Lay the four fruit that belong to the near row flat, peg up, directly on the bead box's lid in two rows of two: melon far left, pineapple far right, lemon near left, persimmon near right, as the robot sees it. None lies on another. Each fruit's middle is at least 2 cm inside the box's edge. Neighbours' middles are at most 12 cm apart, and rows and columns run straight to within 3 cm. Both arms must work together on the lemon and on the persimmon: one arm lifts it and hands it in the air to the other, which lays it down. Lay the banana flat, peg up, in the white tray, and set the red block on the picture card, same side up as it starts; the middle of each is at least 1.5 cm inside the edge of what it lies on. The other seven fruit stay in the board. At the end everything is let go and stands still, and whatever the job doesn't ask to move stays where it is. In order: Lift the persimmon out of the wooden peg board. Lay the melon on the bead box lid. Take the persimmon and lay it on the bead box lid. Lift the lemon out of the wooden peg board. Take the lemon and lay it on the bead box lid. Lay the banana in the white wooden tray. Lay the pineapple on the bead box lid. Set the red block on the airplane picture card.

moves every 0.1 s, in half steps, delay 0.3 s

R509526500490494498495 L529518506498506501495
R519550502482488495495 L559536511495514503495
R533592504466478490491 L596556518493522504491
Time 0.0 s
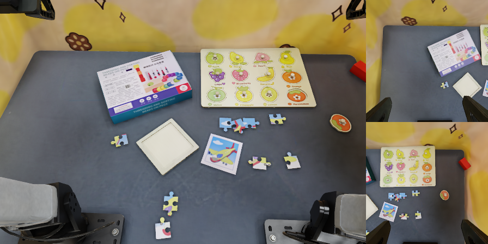C557 R575563339499588547600502498092 L435564345503589546600498498093

R545618505456468488491 L610564520494522505492
R552634506452462484491 L621576521492524506491
R556636506451456482491 L625582523490522507491
R559636502450454480491 L627588527487522509491
R562636503448454481491 L627590527487522509491
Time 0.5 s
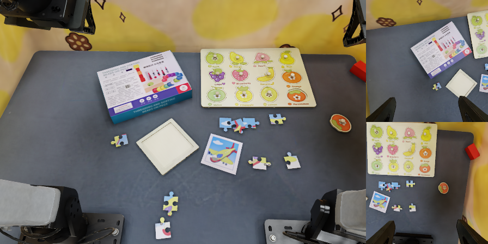C557 R580579339498596528600500506079 L453574349509590542598499480081

R563636500448454481491 L627588527488524508491
R564636500446456482491 L629586526488524508491
R556622497454462484491 L631586527488526508491
R549608496463466487491 L634580532492528506491
R533578495478476491491 L637570539496528502491
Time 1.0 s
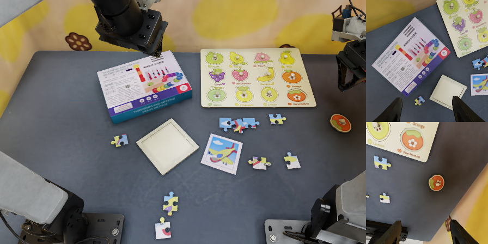C557 R590608340504600492595499532062 L482593354513594531591501459064

R522558496486484494491 L638568541498530501491
R513530496493490495491 L620574535497526499491
R510516497495494498491 L601580528499524498491
R506508499497496499494 L564564517501516497491
R504506500 L542548513502512495494
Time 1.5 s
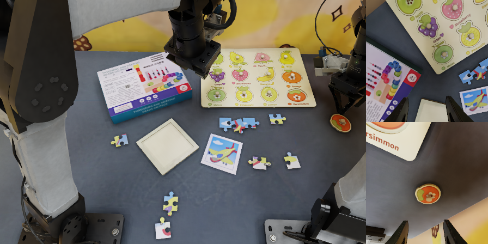C557 R596627340512596474588501547045 L509615359512598519581501442048

R504506500 L525518510502508495500
R504506500 L514508502499506498500
R504506500 L510508497
R502504499 L511506499
L511502499
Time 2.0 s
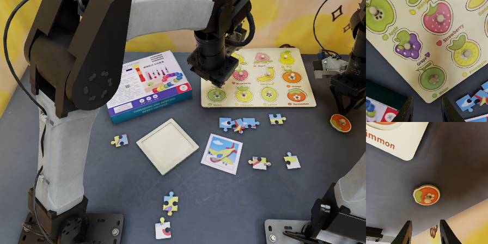C557 R597628340514595473588501548037 L518627362514597518577501436037

L511502499
L511498499
L510494502
L508492503
L504494505
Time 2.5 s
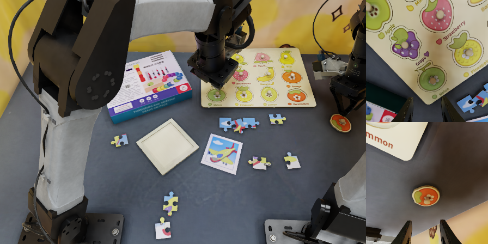C557 R597629340514595473587501549037 L518628362513598517576501435037

hold
hold
hold
hold
R503518496 L505520502
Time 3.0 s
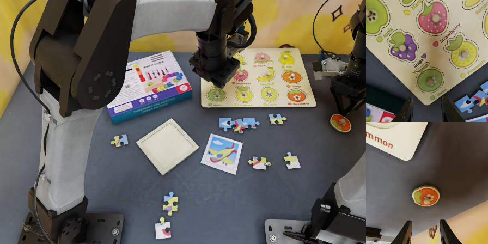C557 R597629340514595473587501549037 L519627362514598517575500434037

R506536495 L513538503
R506542490 L513548503
R502538490 L507548496
R499530494 L499542494
R498526496 L491542491
R499518498 L487538486
R498510496 L486532485495498504500
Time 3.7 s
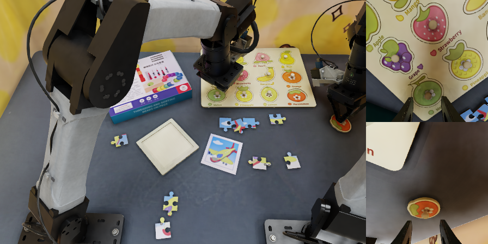C557 R598636339514595473588501548037 L523633364516597518575500434037

R499504498 L487524486
L488518488
R500500500498498501495 L488518488496498502495
R500500500498498501495 L489518487496498502495
R500500500500498500491 L491512491496498502491
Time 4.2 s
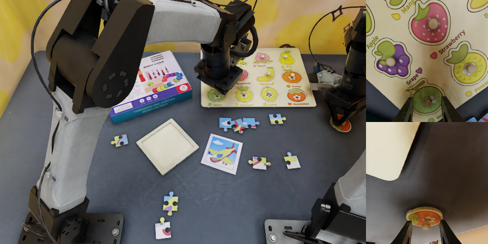C557 R598638339514595473588501548037 L523635364516597518575500434037

R501498502500498500491 L496502497500498500491
R500498500500500500491 L497500499500498500491
R500498500500500500491 L497498499500498500491
R501498502500500500491 L500496500500498500491
R501498502500500500491 L500496500500498500491
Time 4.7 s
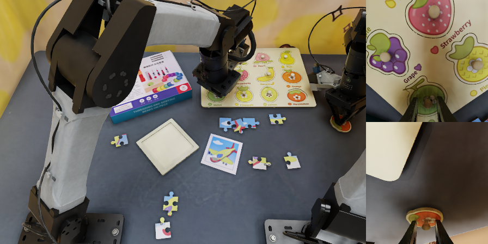C557 R598639339514595473587502549024 L521638362514598517575500434025

R501500502502500499493 L500496500500498500492
R502500504502500499495 L500496500500500500494
R500498500500500500495 L500496500500500500495
R500498500500500500495 L501496502502500499495
R501498502500500500495 L501496502502500499495
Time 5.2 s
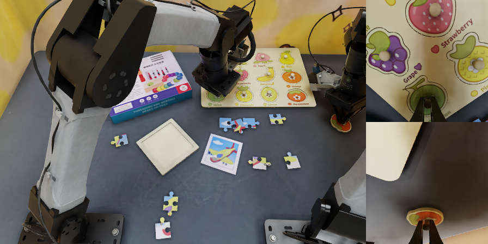C557 R598639339514595472587502549010 L521638362514598517575500434010

R501498502502500499506 L500496500500500500506
hold
hold
hold
hold
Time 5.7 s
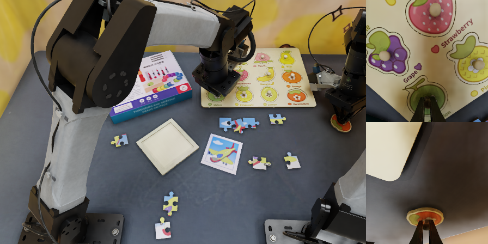C557 R598639339514595472587502549009 L521638362514598517575500434009

hold
hold
hold
hold
L501496502
L501496502
L502496504
L502496504
L502496504
L502496504
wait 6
R501482506505500497500 L505472506506500495500
R503464512512500497500 L510444511513500489500
R505440515513500496500 L511424513515500486500
R504426513512500497500 L511416513517500485500
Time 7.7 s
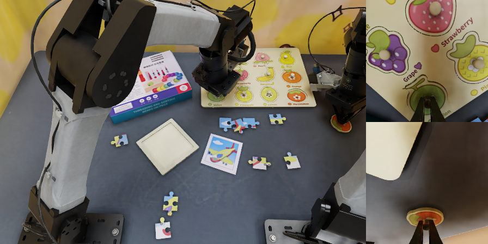C557 R598638338514595473587502549009 L521638362514598516575500434009

R486412513511508504500 L509430509514500488500
R471400523514516511500 L505448506511500490500
R425412528515540513500 L479458508505500496500
R383434533514560511500 L454456511
R346462531509576509500 L412460521500500500500
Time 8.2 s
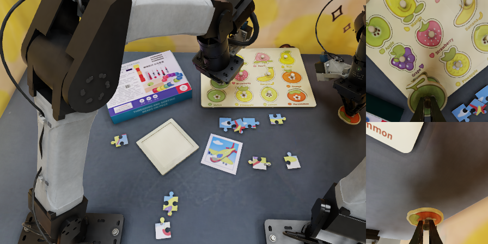C557 R598626338514596476588499548009 L523626364521595524575500434009

R333478528506588508500 L374468533499500503500
R334484526504596505500 L347486533495504507500
R333484524502600504500 L342502524491508509500
R330484521500602504500 L347510519490510507500
R329486519498604505500 L350508518492512506500
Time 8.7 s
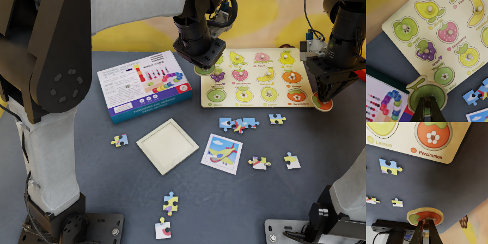C557 R574617340504597475598501519009 L509616369521594526578500437009

R327488516494604505500 L357510517492514506500
R327490516492604506500 L363514516494514505500
R330494517489602505500 L393536513495514503500
R335500514486600507500 L419558511496514502500
R356502511485590505500 L458572501494514501500
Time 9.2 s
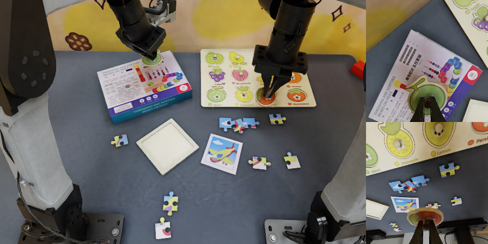C557 R542614341492597478595501468009 L476616375515597520579500439009

R377500509484578503500 L481586489489512501500
R397500508484566503500 L495584485487510500500
R408502512487558504500 L497580481487506500500
R437506508488542503500 L496564482488504499500
R461506506490528503500 L496552482488502499500
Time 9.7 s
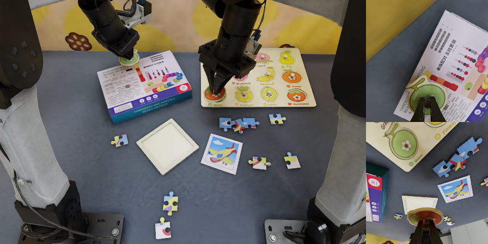C557 R515612343481597484568501427009 L463621379515596522577503436009

R477506507492516502500 L496544482488502499500
R479506508494510501500 L497544484490502498500
R479508508496506502500 L497544484490502498500
R480508505496504502500 L497542484488502499500
R486508503 L496534487490502498519
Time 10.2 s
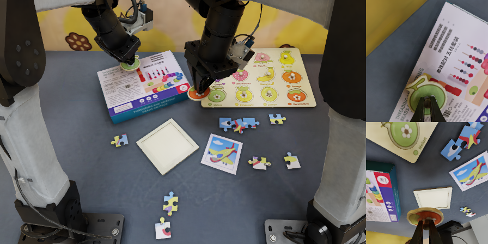C557 R507612343477596485553499415009 L463624379515597521576503435009

R490504503 L496520491496502500519
R495500503 L497508495497500499511
hold
hold
hold
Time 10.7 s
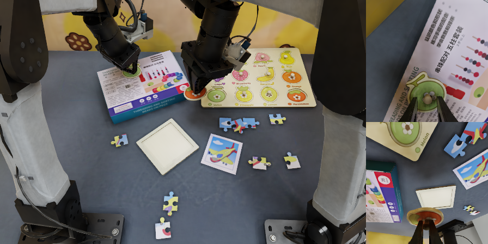C557 R505613344477596484551498414009 L462629377515597517575499434027

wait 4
L501480506506500499500
L500458509513500498500
L501436511515500499500
L502412513519500497500
L519410484530506483508
L537416462542512468508
L554434415546518453515
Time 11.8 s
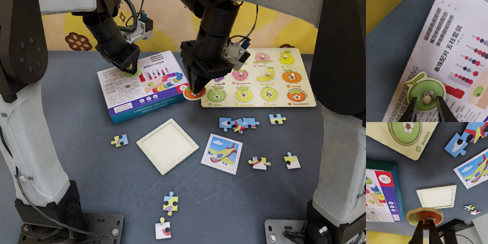C557 R505613344476596484551498414009 L462629376516597516575499434027

L567452387543524443511
L575460372543528437516
L579460370543532434512
L582460368543532432516
L584464367540532431511
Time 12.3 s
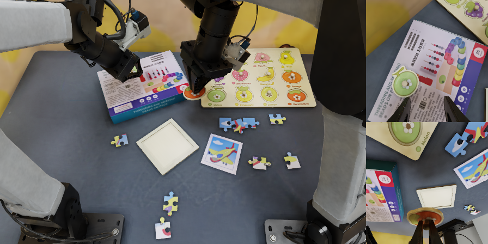C557 R505613344476596484551498414009 L469618365539582542570502429047

L594476387529530437513
L603488405519528444508
L590506443499520462505
L566526472483510479500
L536522491482500491500
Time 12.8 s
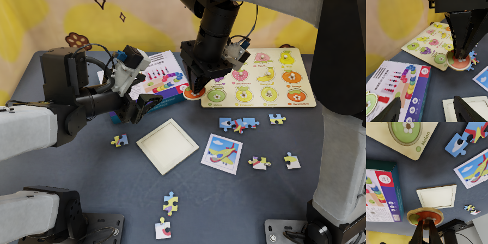C557 R505613344476596484551498414009 L484611345574537556557509418071

L514510497489496496500
L504500500496494497500
hold
hold
hold
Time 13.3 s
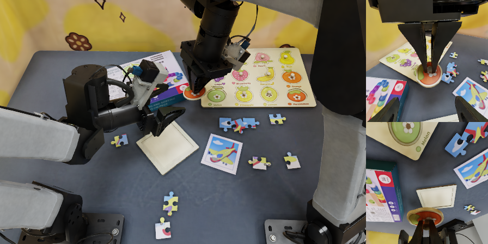C557 R505613344476596484551498414009 L495613340583529548550500414073

hold
hold
L500496500
L500494500
L500494500
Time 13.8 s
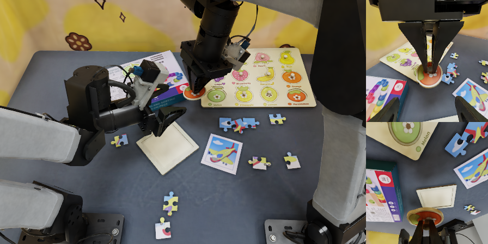C557 R505613344476596484551498414009 L495614340582529549552499414073

L500494500
hold
hold
hold
hold
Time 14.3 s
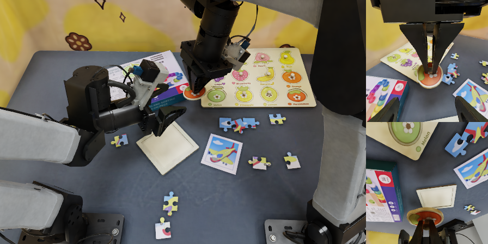C557 R505613344476596484551498414009 L495613340582529550552500415073

hold
L520502508498502501495
L539502516498502501495
L551502526498500501492
L550494542502496499494
L543492546501494497500
L536494542501494497500
L523494533500494500500
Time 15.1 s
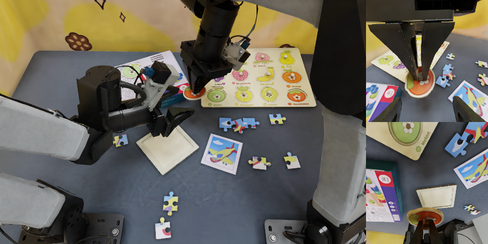C557 R505613344476596484551498414009 L501614340584530546549499413066

L512494525
L508492521
L506494517
L508494516501498497495
L508492516501498497495
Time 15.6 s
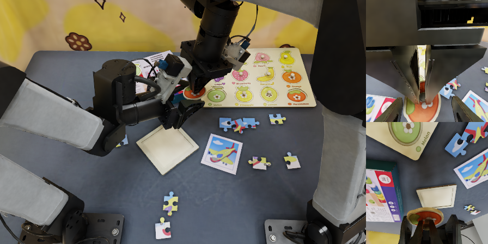C557 R505613344476596484551498414009 L506614344583530548550499413064

L505496511500498500491
L504496507502498499491
L500500504500500500491
L499502503500500500491
L501498502500500500491
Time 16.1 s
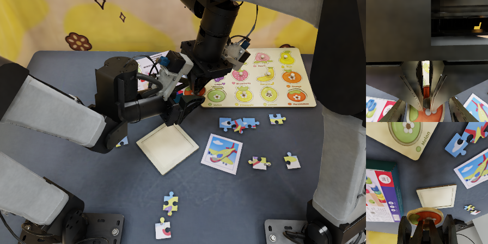C557 R505613344476596484551498414009 L507613345582529549551499414055

L500500500500500500491
L499500498500502500491
L499500498500502500495
L501500497500502500495
L501500497500502500495
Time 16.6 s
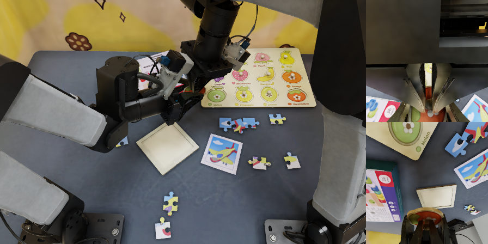C557 R505613344476596484551498414009 L507614346582529550552500415044

L501500497500502500506
hold
hold
hold
R500500500500500500515
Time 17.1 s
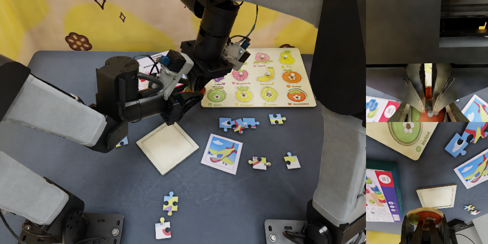C557 R505613344476596484551498414009 L507614346582529550552500415044

R500500500498500501515
R500500500500500500509
hold
hold
hold
R521484512500502500500 L476502492
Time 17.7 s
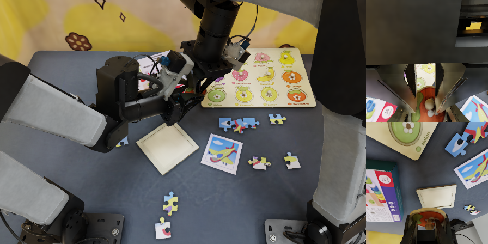C557 R505613344476596484551498414023 L507614345583529548550499414044

R543470524 L453504481
R584482539501518502500 L421506503493498512500
R620502555503532501500 L403510525487502524500
R646524549500542500507 L407498565492506529500
R653532539500546500507 L424476600505512529500
R650530533501546502507 L446502589511514526500
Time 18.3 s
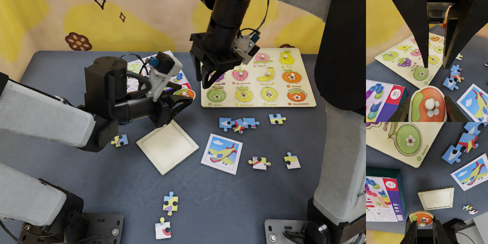C557 R512611348475596485546498411023 L498618345579539547554493416044

R646528533503546501500 L459544567509514522500
R628530529503540501505 L477562529505512515500
R613538521500536500500 L487558511503508510500
R577546507497524499500 L495536504506506504500
R549554496494516501500 L496532500
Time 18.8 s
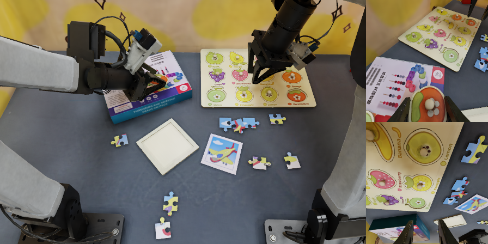C557 R543620360472596494514498401034 L484622361571556543554496416044

R524542486491508500500 L495526494
R510526484492504502500 L495522489
R506514486494502501500 L496518487
R506512486 L496518487
R505512487 L496518487496502500519
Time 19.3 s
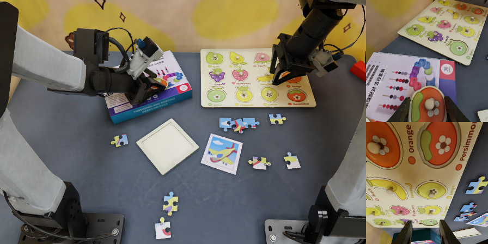C557 R556626364471596500501500400036 L483627364571556543552500414044

R506512486 L495518485496502500519
R506510490 L496516487496502500512
R505506493 L497510490
R503504496 L497504495
L498502496
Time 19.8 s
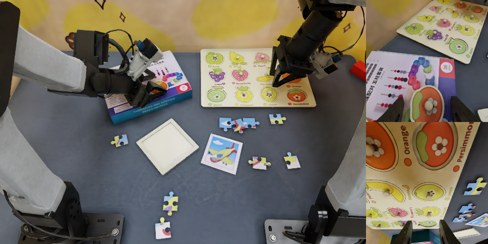C557 R556627363471596499500499400036 L483628363571557542551500414062

hold
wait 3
R496520500500494500500 L501482502504498500500
R494538501500486500500 L501464506511498499500
R493546499500486500500 L500438509515498499500
R494540496500488500500 L502412513517498498500
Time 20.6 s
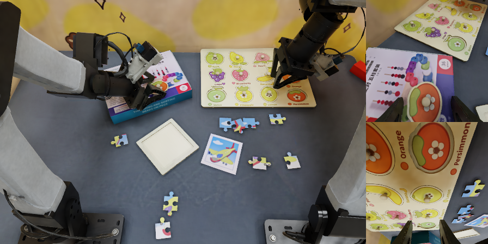C557 R557628362471596498500498400036 L482629362571557541551499414063

R495530498500494500500 L506416477519498489500
R496524502 L513424445522498480500
R496516502 L520440396516500470508
R496508500 L528450371508500462508
R496500502 L546460390504502462507
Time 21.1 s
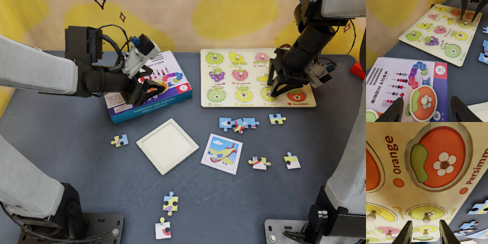C557 R557636362471596496505497400036 L482620359572552545551504414063

R497498504 L566470416500502464500
R497498504502498499495 L564490462492500475500
R495498504502498499495 L547506495487492486500
R497498504502498499491 L523508515487488495500
R499498503502500499491 L508504516490488498500
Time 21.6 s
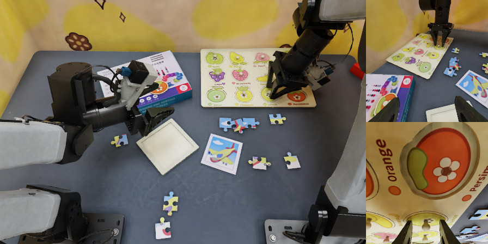C557 R557638362471596495506497400035 L491612338583529547548506412072

R499498503502500499491 L502492517496490497500
R498498501502500499491 L503490514499492498500
R498498501502500499491 L503488512501494497500
R497498499500500500492 L503488512501494497500
R497498499500500500493 L503488512
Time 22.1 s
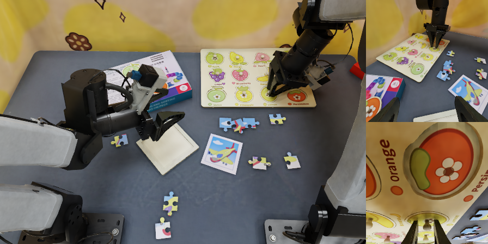C557 R557638362471596496506497400020 L495614337583530547549499413073

R497498499500500500495 L503488510
R499498498500500500495 L504488507
R499498498500500500495 L504488507
R499498498500500500495 L503490505
R500498500500500500506 L502492504
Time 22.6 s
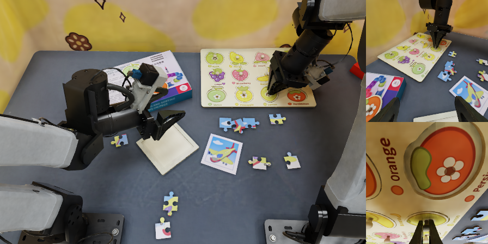C557 R557638362471596496506498400009 L495614338582530549552498414073

hold
hold
hold
R501476506506500499500
R499456512515500499500
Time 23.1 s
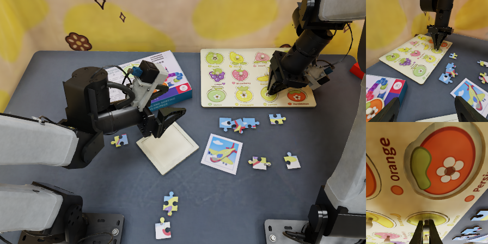C557 R557638362471596496506498400009 L495613339582529549552498415073

R500440518520500499500
R501430520521500498500
R503434519521500498500
R502440517517500498500
R493428508504498494500
R484414503492496488500
R443408501494484487500
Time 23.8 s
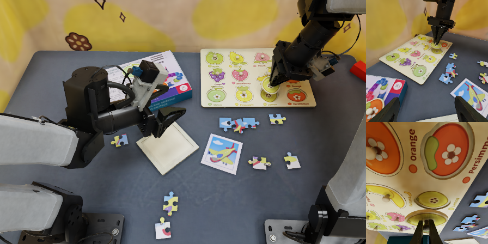C557 R557630364472596504506507400009 L495613339582529549552498415073

R408420494497476490500
R377454471497470495500
R367472465503470501500
R365480461506470504500
R363478453505470506500
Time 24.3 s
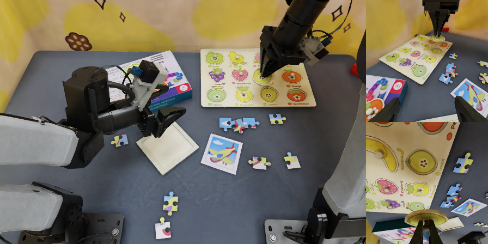C557 R544616358476597491520496402009 L495613339582529549552498415073

R377480453504474507500
R387482460503478510500
R415482477503486510500
R432482489503490510500
R458482505504498509500
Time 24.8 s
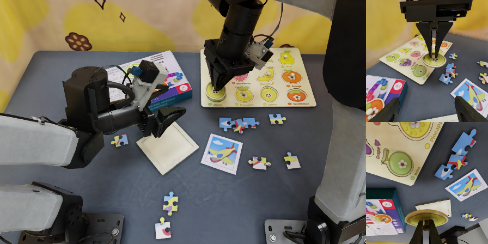C557 R516616347480597484545495411009 L495613339582529549552498415073

R475486512504502507500
R486490516503504505500
R488490517503504505500
R488490517503504505500
R488492517503504505500
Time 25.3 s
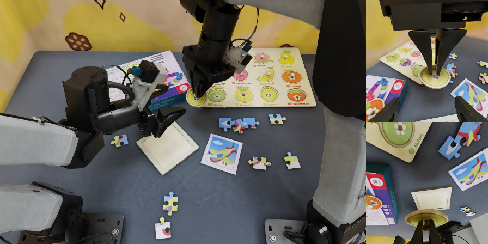C557 R507614342479596482552496415009 L495613339582529549552498415073

R491494513
R495500509
R498502505
R500502504
hold
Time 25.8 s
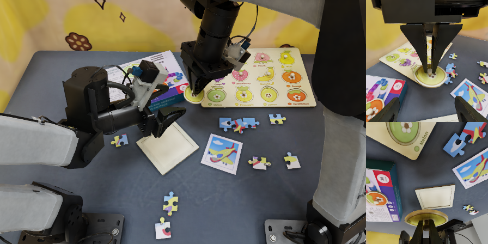C557 R505613344477596484551498414009 L495613339582529549552498415073

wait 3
L517504507
L537504515
L544510525499498503500
L537516531497494504500
L529516532497492504500
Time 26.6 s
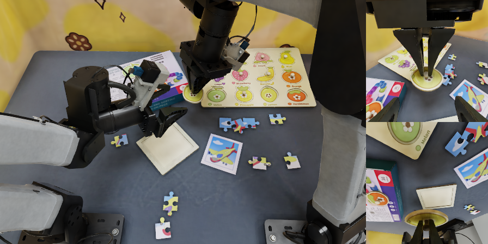C557 R505613344476596483551498414009 L497612339583528548550499413073

L526516530497490504500
L513514522496490502500
L501514515496490502500
L495514512495492503500
L495514509495494503500
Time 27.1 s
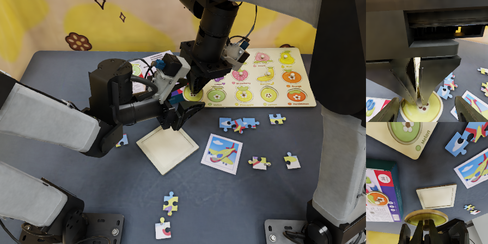C557 R505613344476596483551498414009 L506612342584527546548500412073

L495514509497494504495
L495516507495494504495
L495514504497496504491
L497510504498496501491
L498506501498498501491
